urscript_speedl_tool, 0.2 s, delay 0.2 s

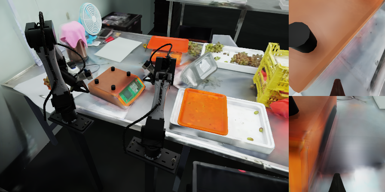R 1 697 958, -82 50 28, 33 1 94, 0. L -332 666 800, 63 77 9, 18 -3 -98, 0. Camera 731, 0 66 75, 100 0 0

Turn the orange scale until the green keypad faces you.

speedl(in_tool([0.005, -0.031, 0.003, 0.02, 0.00, 0.01]), a=5) # right
rq_move(255) # right
speedl(in_tool([0.016, -0.035, 0.004, 0.05, 0.04, 0.05]), a=5) # left
rq_move(255) # left
